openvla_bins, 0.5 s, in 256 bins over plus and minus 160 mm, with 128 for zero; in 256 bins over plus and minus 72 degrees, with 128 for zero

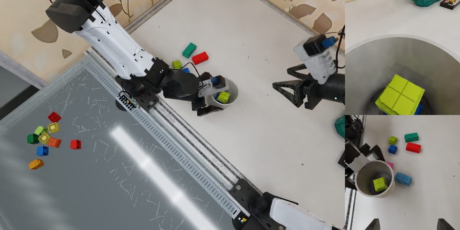R 286 -92 476, -50 -32 81, 74 -65 19, 57. L 156 -62 642, 91 9 42, 3 96 -27, 88. Camera 714, -1 -29 -96

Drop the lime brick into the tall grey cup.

128 128 128 128 128 128 157 122 148 155 129 128 127 128
